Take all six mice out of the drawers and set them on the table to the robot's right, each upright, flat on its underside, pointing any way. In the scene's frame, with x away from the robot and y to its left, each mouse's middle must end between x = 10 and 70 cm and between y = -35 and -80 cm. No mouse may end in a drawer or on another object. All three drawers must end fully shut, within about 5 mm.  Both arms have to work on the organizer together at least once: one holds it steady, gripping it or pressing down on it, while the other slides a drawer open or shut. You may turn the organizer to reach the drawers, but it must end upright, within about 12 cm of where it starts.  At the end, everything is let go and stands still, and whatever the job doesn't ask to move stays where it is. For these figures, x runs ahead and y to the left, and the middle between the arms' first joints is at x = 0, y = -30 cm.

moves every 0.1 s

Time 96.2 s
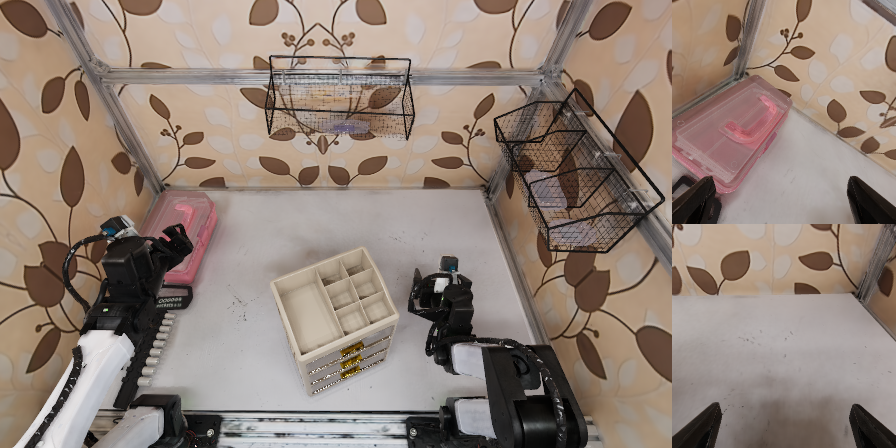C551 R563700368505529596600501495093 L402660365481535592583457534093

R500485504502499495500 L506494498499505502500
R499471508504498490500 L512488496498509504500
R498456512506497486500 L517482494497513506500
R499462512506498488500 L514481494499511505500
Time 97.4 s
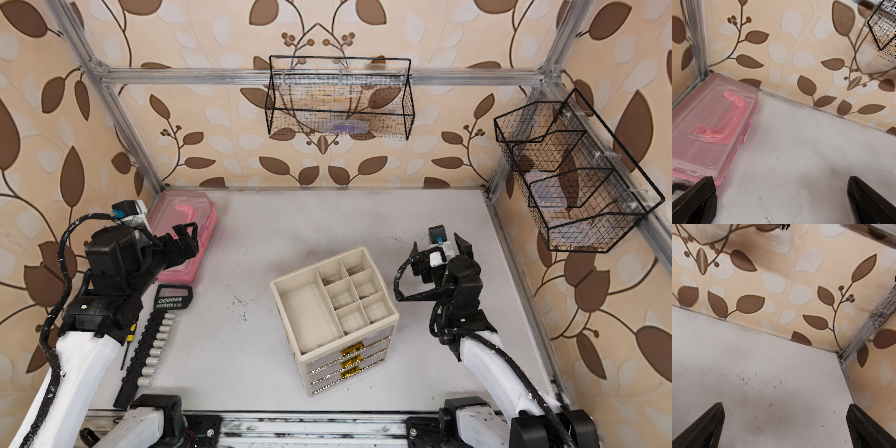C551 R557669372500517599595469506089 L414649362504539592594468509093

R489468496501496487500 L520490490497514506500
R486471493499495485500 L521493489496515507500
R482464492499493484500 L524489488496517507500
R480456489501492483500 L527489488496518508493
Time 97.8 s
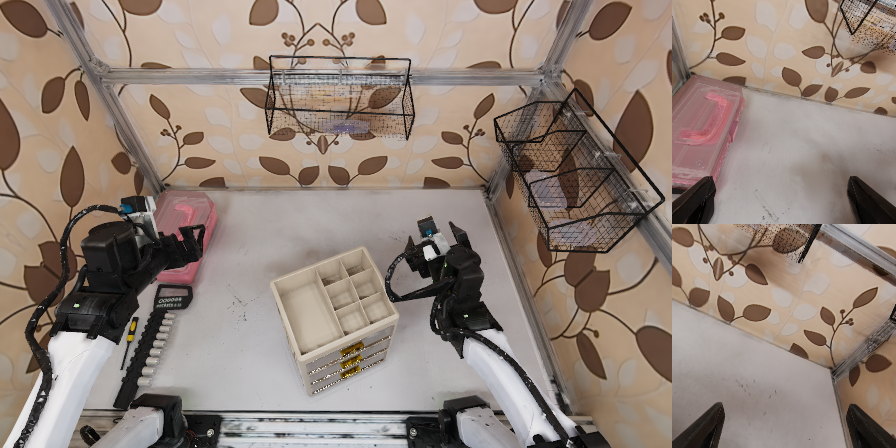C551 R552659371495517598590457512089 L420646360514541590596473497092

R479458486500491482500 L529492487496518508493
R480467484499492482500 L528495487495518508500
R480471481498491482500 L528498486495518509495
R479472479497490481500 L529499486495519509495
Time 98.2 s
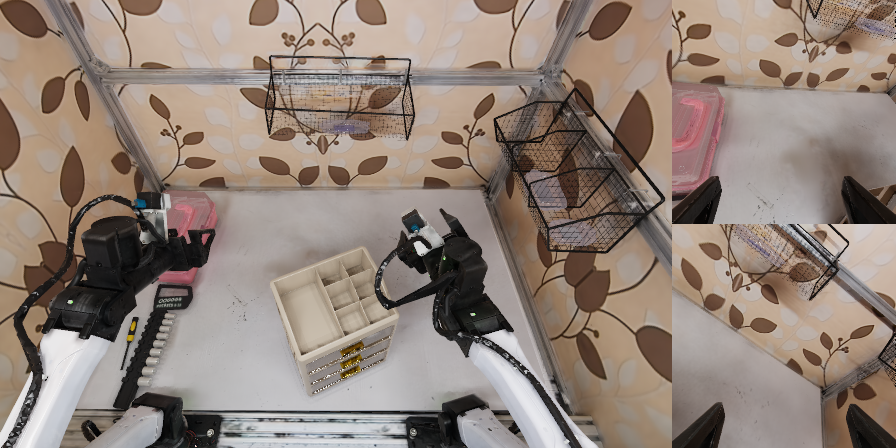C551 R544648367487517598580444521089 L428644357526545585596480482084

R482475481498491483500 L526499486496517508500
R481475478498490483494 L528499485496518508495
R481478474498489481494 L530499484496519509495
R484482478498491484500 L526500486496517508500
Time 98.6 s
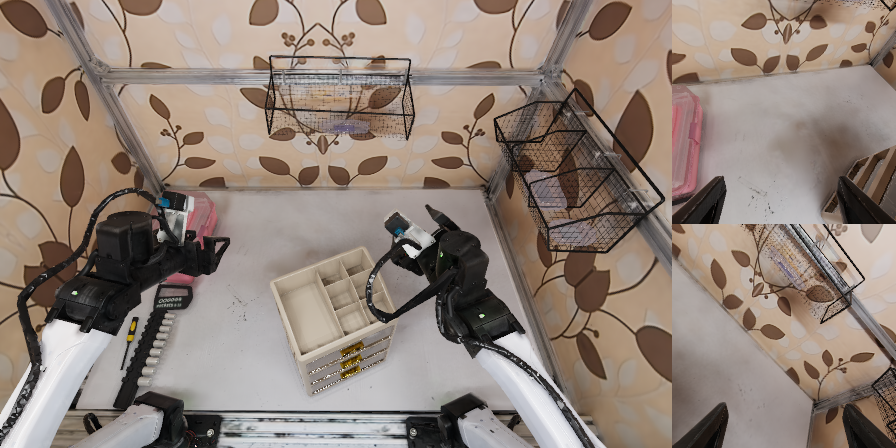C551 R536640360477521595567433531083 L437644354537551578593486466078

R484481474499490483500 L528499484496518508495
R483483472498489482500 L530500483496520509495
R480483467498486480500 L537499480495523510493
R481483465499485479500 L538500479495524511495
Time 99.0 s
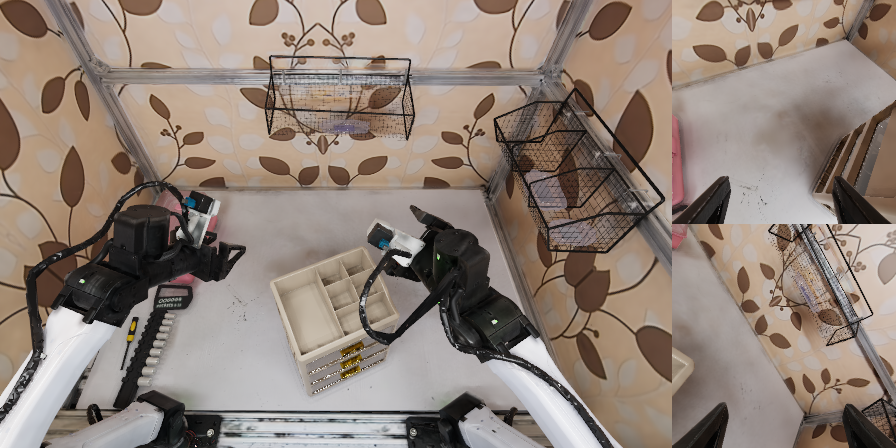C551 R530635353469526592553425539083 L446644351545557569587490451072

R484489465499484478500 L537501479495524511493
R485494465498484477500 L536502478495524511495
R487497466498484477500 L536502478494524511493
R487499466499484477500 L536502478494524511495
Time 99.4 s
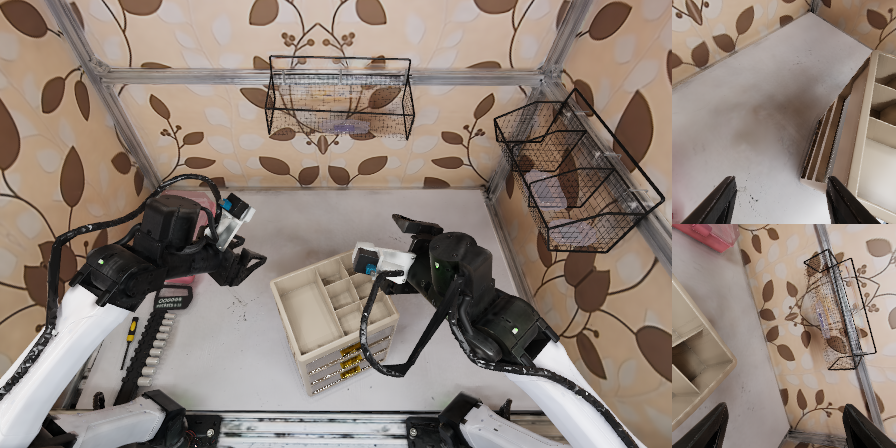C551 R522630341456534583526416548083 L460644345555565552571496430062

R489504468499484477495 L535502477494524511492
R490506468499484477495 L534503477494524512495
R492507470500484477500 L533503476494525512493
R493507470501484478500 L533503476494525511495
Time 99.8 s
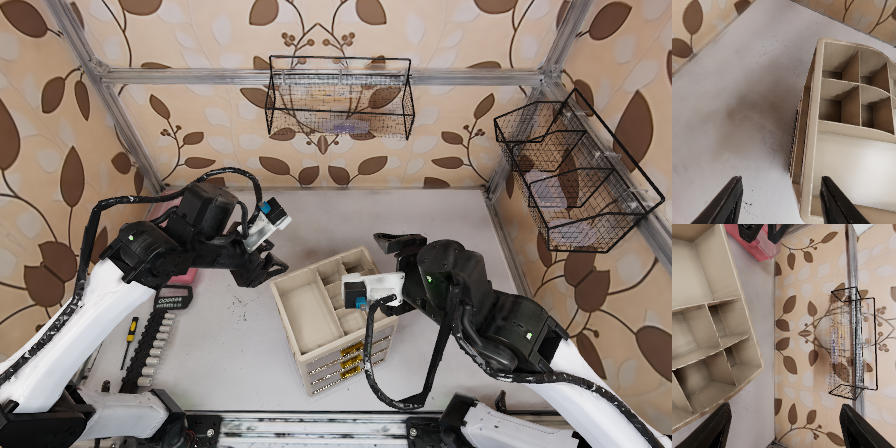C551 R517631332450543575502414551079 L472644341558572538555499417055

R495510471501484478500 L520504480495518509500
R496511472502484478500 L508504484496511506500
R498511473502483478500 L498503488497505504500
R498511474503483478500 L497500491498504502500
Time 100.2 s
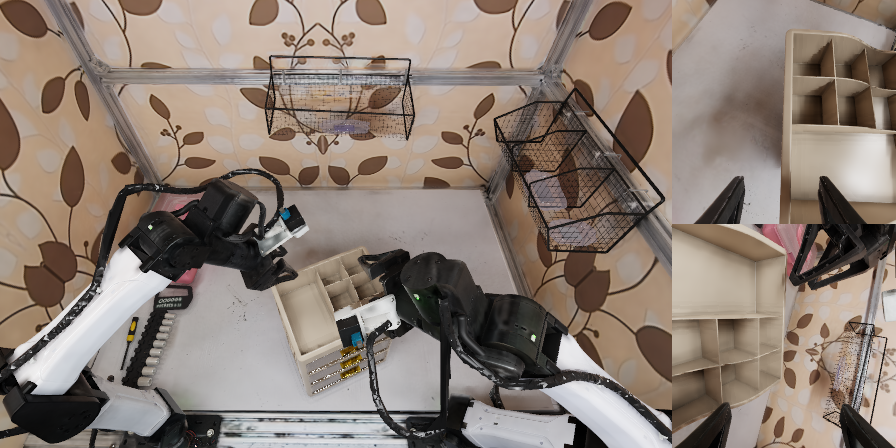C551 R512634322446554564472416547079 L477645338557577528544500410052

R499513475504483478500 L499499493498503501500
R499514475504483478500 L499498493499503500500
R501516476505484478495 L500498495
R502515477505484479495 L500500496
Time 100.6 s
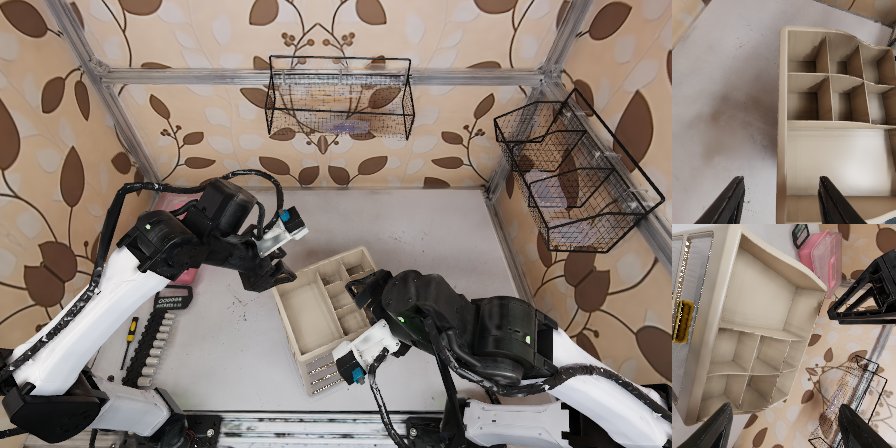C551 R509639314446564555447423537076 L477645337557578526542499409052

R503516478506484479500 L500499497
R504516480507484479500
R504517481508484479500
R505518482508484479500
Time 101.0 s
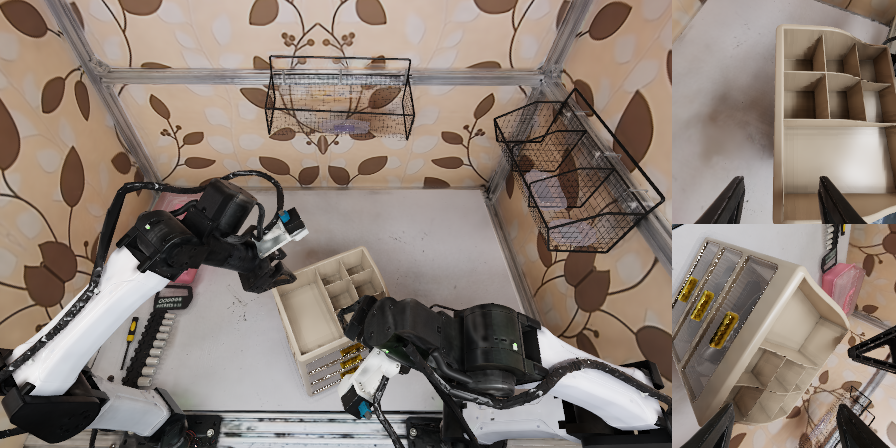C551 R508644306449571548428434522074 L477645336557578525541499409052

R506520483509484478500
R507523484509484478500
R508526485510484477500
R509529486511485477500
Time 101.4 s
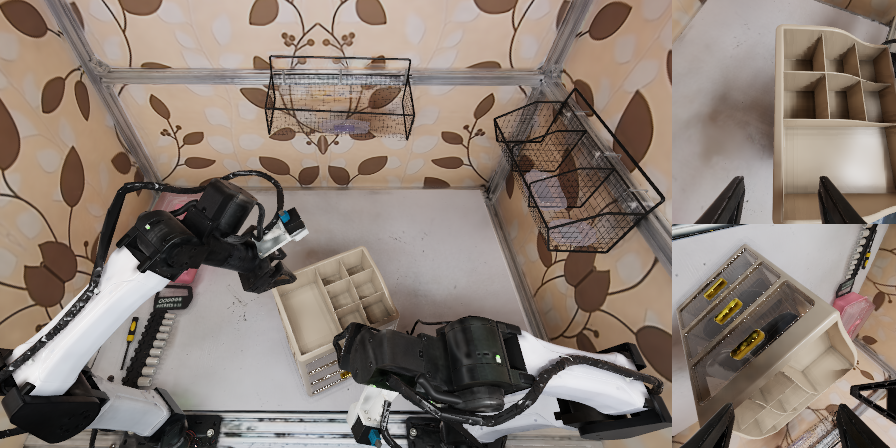C551 R507650300454577545415447503074 L477645336557578525541499409052

R510529487512485477495
R511530489512485477495
R513530491513485477500
R513530492514485477500
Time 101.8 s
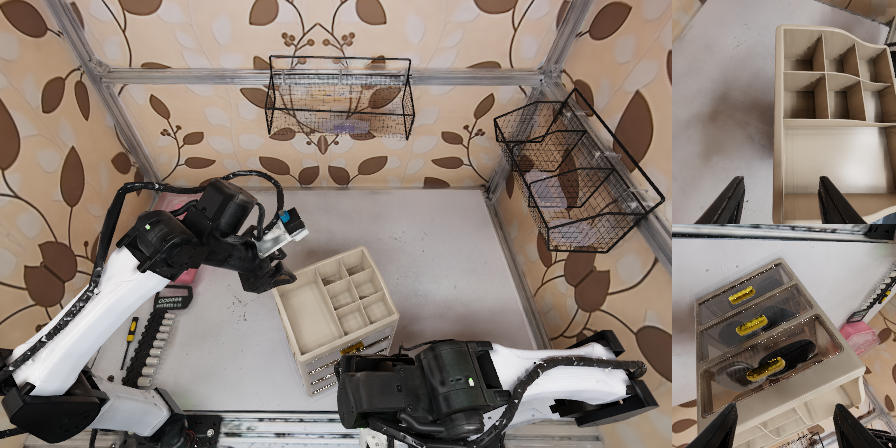C551 R508659294462581545408465484070 L477645336557578525541499409052

R514530494514486478500
R514527497514487481500
R514522500513489483500
R514517502512491486500
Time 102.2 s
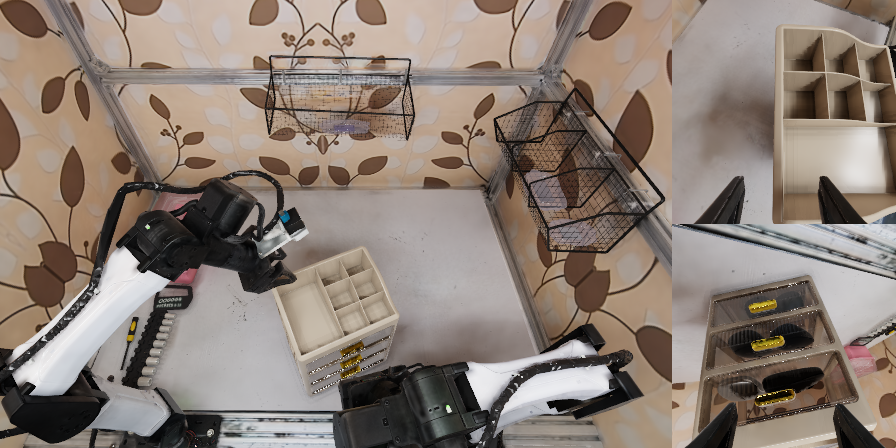C551 R510668291468582548407482469070 L477645336557578525541499409052

R512513503510493488500
R511512504509494490500
R511510504508495491500
R510509504508495491500
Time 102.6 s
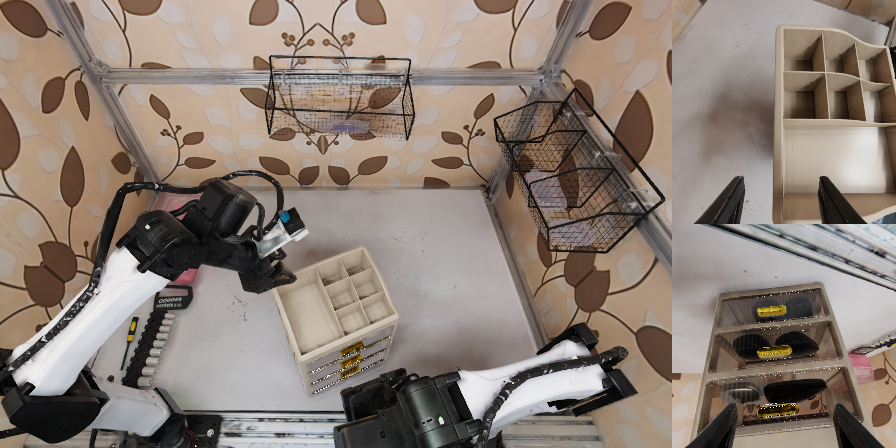C551 R512672291471581551407490464070 L477645336558578525541499409052

R509508504508495492500
R509508504508495492500
R508506504507496493500
R507503504506497494500
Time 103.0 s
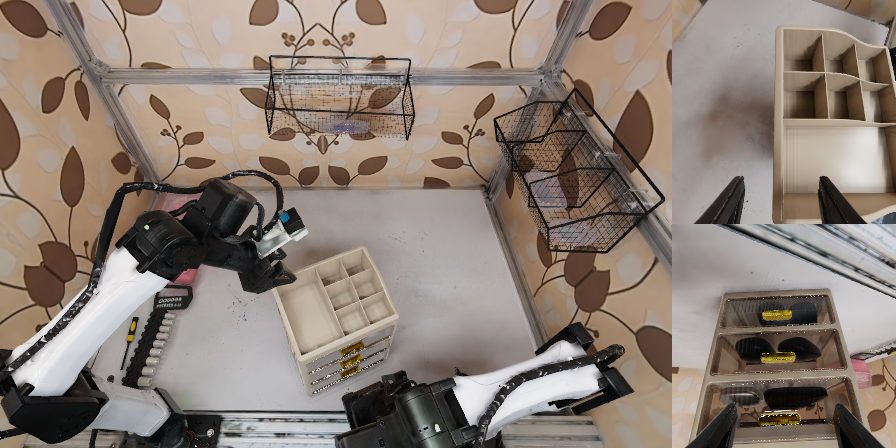C551 R513674290473580553408494461070 L477645336558578525541499409052

R506501504505498495500
R506501504505498495500
R506501504505498495500
R507501504504498495500
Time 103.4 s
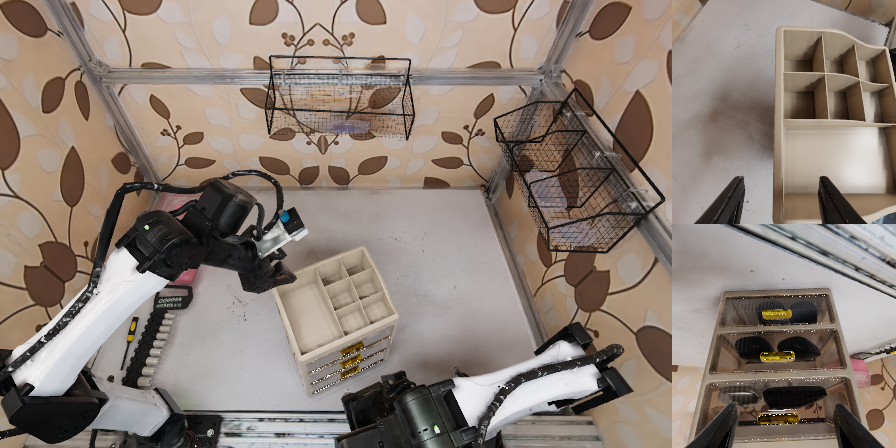C551 R512674290473580554408495460070 L477645336558578525541499409052

R507501504504498495500
R506501504503499496500
R505500503502499497500
R503500501
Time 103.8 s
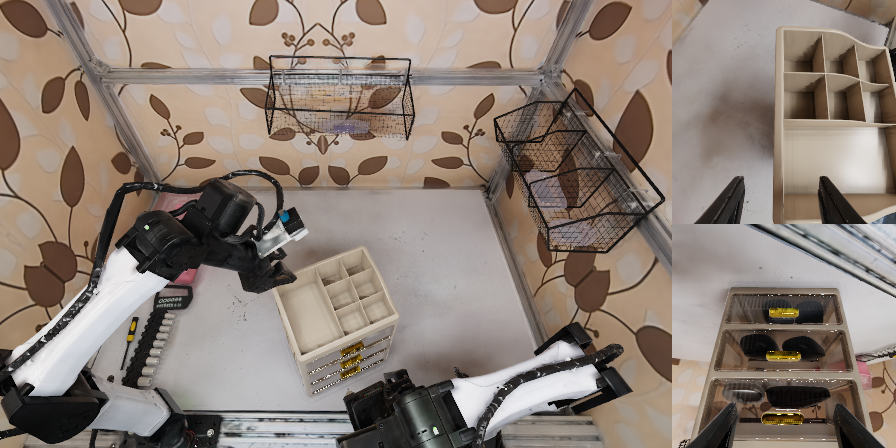C551 R514674291475579556409500459070 L477645336558578525541499409052

hold
hold
hold
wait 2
R495499510 L505510504500500500495
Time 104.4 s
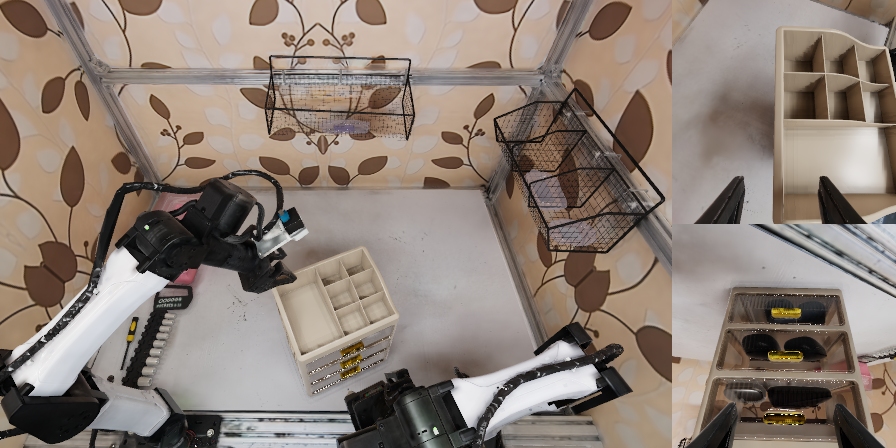C551 R514674292475579556409501458070 L477645336558577526541499409051

R491498519499501501500 L509517507500500500495
R490498520 L510520507499500501492
R488498516498499503500 L509521507499500501495
R487498511498498503500 L508519507
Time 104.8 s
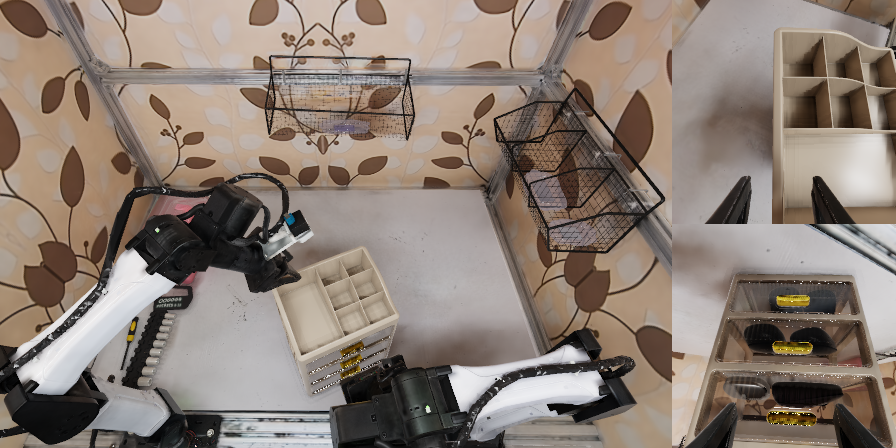C551 R513674298478578558408503461070 L479648337559576526540500408043

R488498511497498503500 L507521506
R488499509497498503500 L505519505
R489499507497498503500 L504515505
R489499505497499503500 L504515505
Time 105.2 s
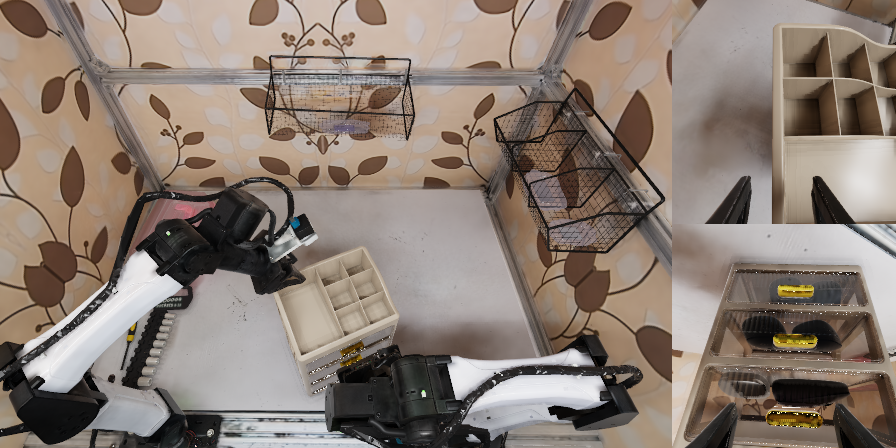C551 R511673302478579558408503461070 L481651338559576526540500408043

R490499505497499503500 L504516504498498502500
R490498506497499503500 L503519504498498503500
R490498505497499504500 L503518504498498503500
R490498502497499504500 L501517504498499503500
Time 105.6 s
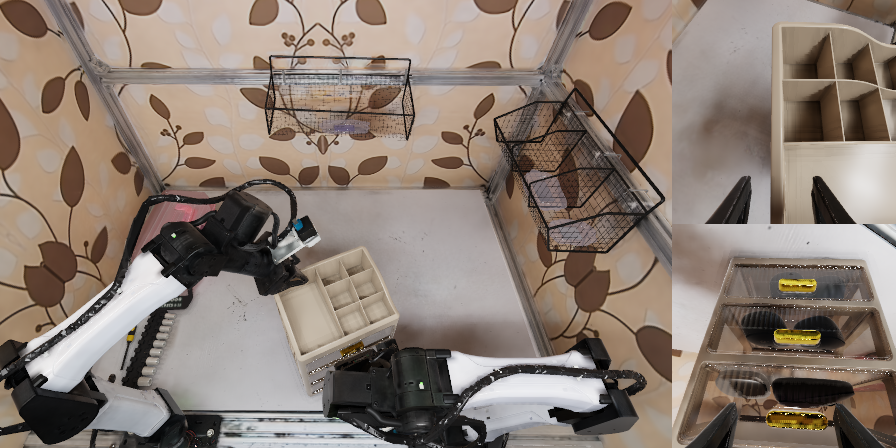C551 R511673304478579558408503461070 L482652339560576526540500408043

R491498500497499504500 L501514503498499502500
R492499499497499503500 L500513503497499502500
R493499499497500503500 L500513503497499503500
R493498499497500504500 L499513502497499503495
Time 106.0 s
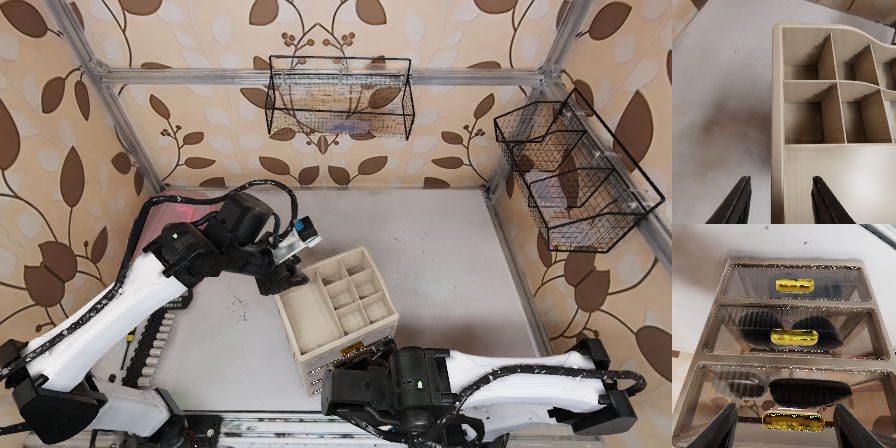C551 R510674304478579557408503460070 L483652339560576526540500408042

R494498499498500503500 L499513502497499503495
R495497499499499503500 L499513502497499503490
R497497500 L500511502498499502490
R498497500 L500506501499499501490
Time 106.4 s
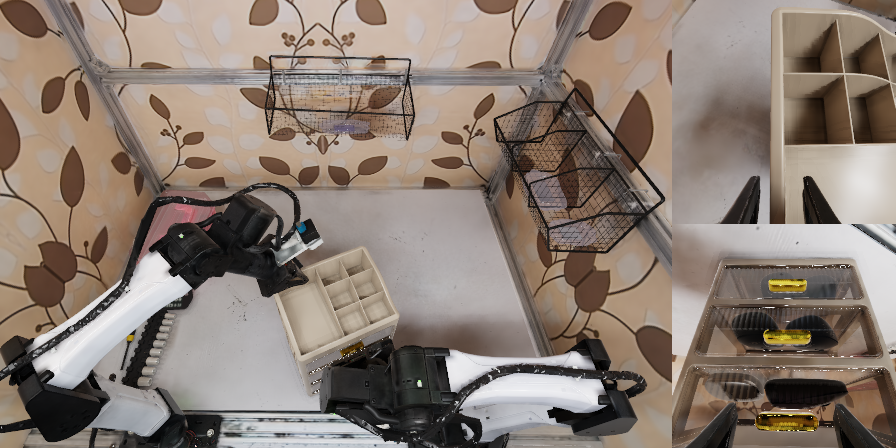C551 R509674304476580556408500460070 L483656339558578524540499408029

R499497500 L500502501500499500490
R500498501 L500499501500499500490
L500499501500499500490
L500499501500500500490
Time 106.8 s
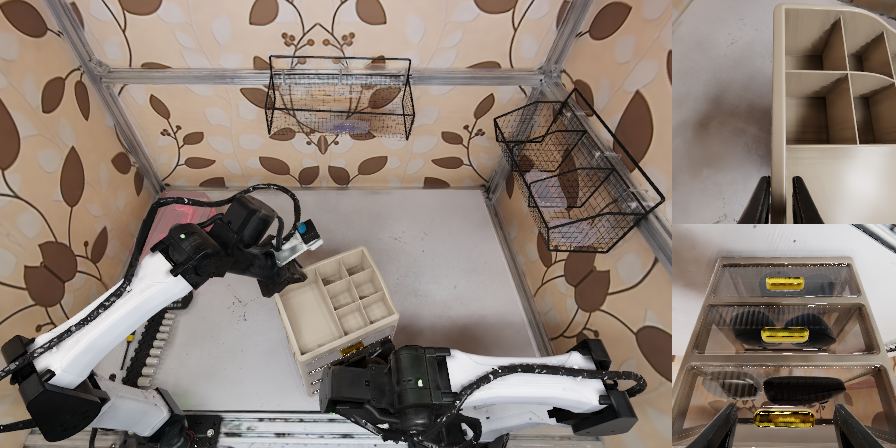C551 R508673304475579556408499460070 L482656339558578525541499409014

L500499500500500500492
L500499500500500500494
L501499498500501500495
L500499499500501500495
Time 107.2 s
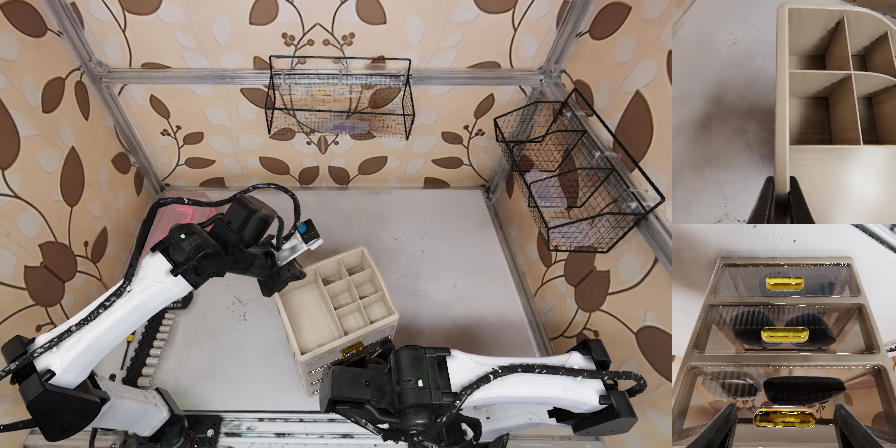C551 R508673304475579556408499460070 L482656340557578526541500409009

L500498499500501500495
L500498499500501500505
L501498498
L500499499
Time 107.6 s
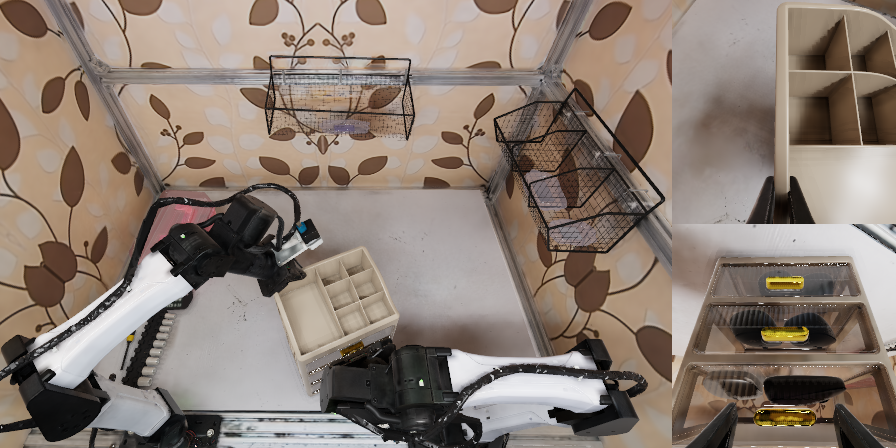C551 R508673304475579556408499460070 L482656340557578526541500409009

L500498499
hold
hold
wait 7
R499501502496501504495 L500499499
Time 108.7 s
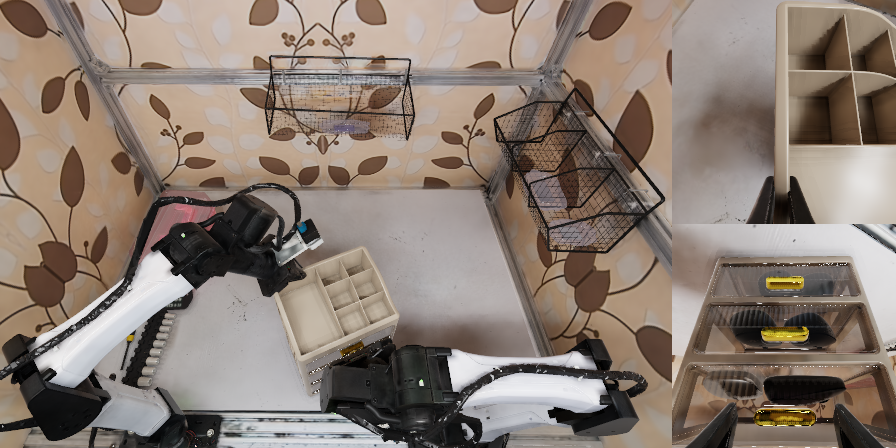C551 R508673304475579556408499461069 L482656340557578525541500409009

R498500503493503509495 L500500500
R497501503489504513490
R494503500486503515490
R493505497489500511490
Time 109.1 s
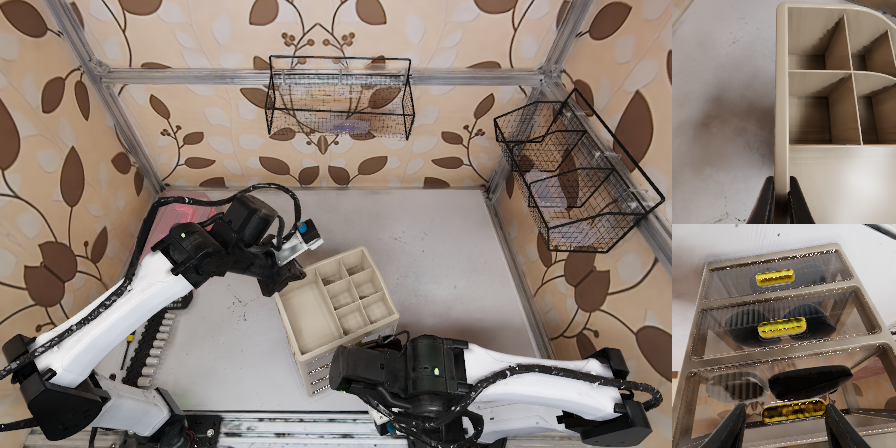C551 R509672306470580552407486467058 L482656340557578525541500409009

R493505496493499506490
R495504497496498502490
R497504498497498500490
R498504498498499500490
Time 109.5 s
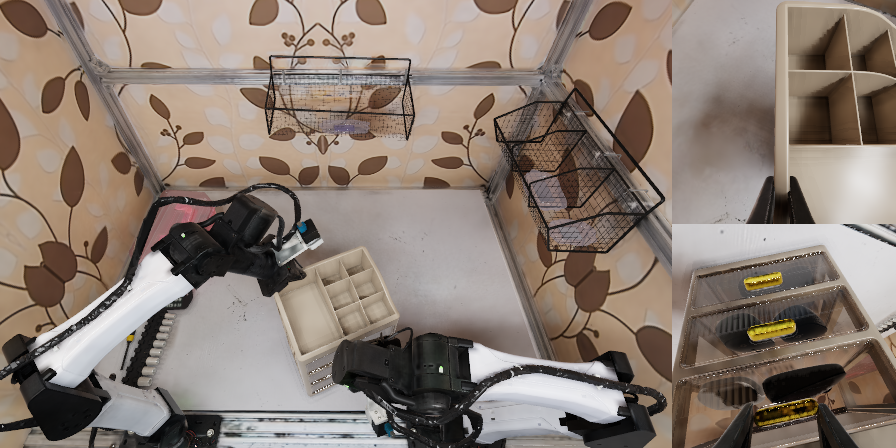C551 R508672306465580549408480468046 L482656340557578525541500409009

R499504498498499499490
R499504499498499499495
R499504499498499499495
R497504500498499499495 L498501499499501501500
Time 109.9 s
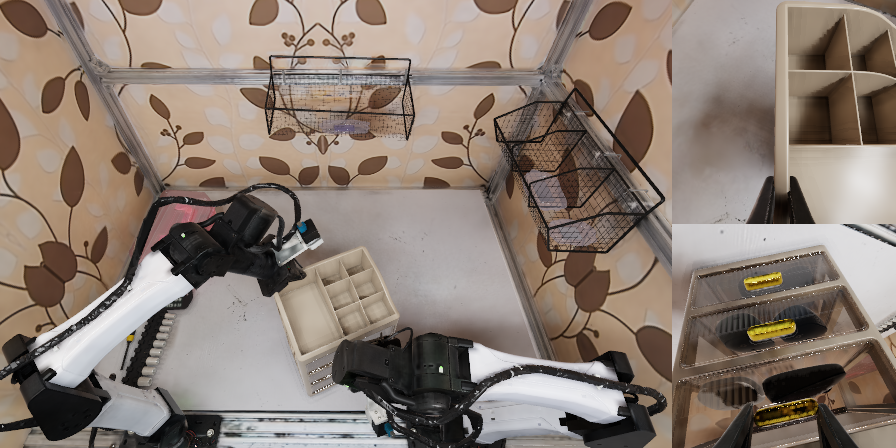C551 R508672306465580549408480468046 L482656340557578525541500409009

R495504501499499498505 L496501499498502502500
R490504503500500497500 L492504500496505503500
R486503505501501497500 L488506502495507504500
R480501508501503496500 L484507504493510504500
R477501510502504495500 L483508505493512505500
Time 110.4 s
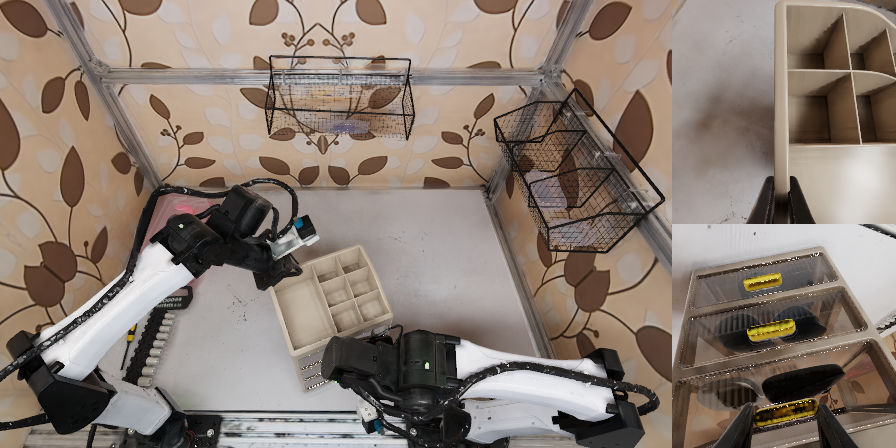C551 R503672308467581549406479471046 L480656342558579520536498407009

R473501513502507495500 L484508509493515504500
R472502515502510496500 L487506512493517502500
R470503516502514496500 L489505513493519501500
R469504517501516497500 L491505513493520499500
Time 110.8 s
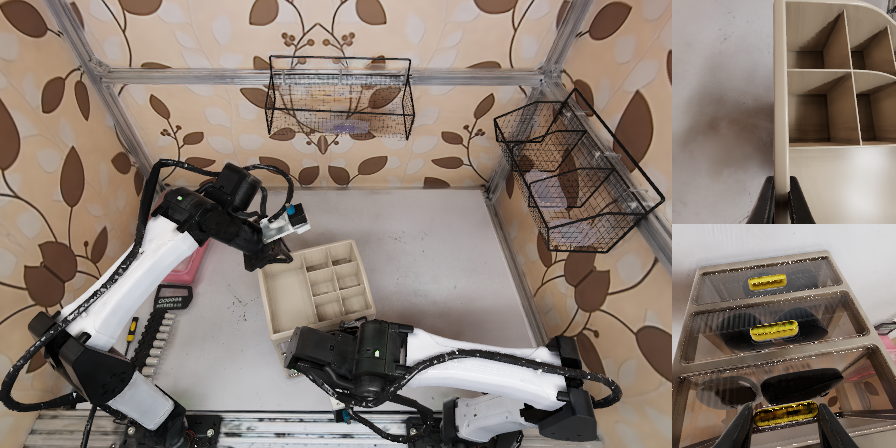C551 R494672313476581553403484480047 L475656350558581511523497403009

R469504517501518499500 L492504512494521499500
R470504517501518499500 L493503510493520498500
R472504516500518500500 L495503507493519498500
R474503514500517501500 L495502504493518498500
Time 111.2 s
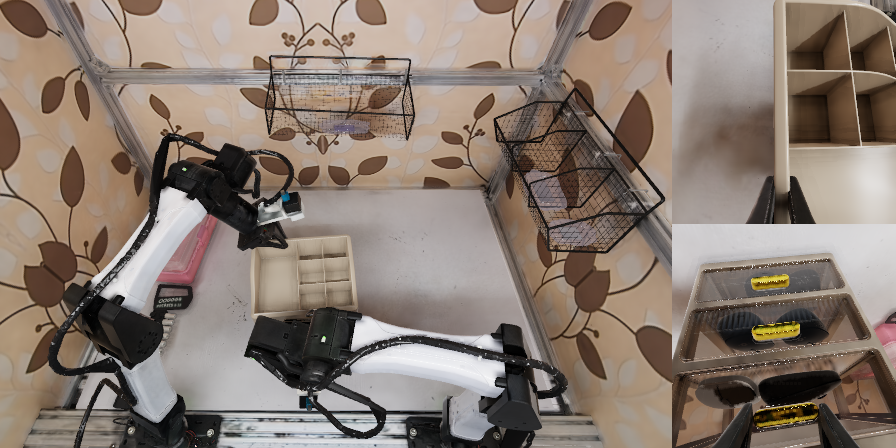C551 R484672318485581556401486495047 L472656359559580501505498400009

R483504509500513501500 L498502497492513498500
R487504506500511501500 L500501497495511497500
R490503504500510501500 L502500498496509497500
R489503504500510501500 L502499501498509497500
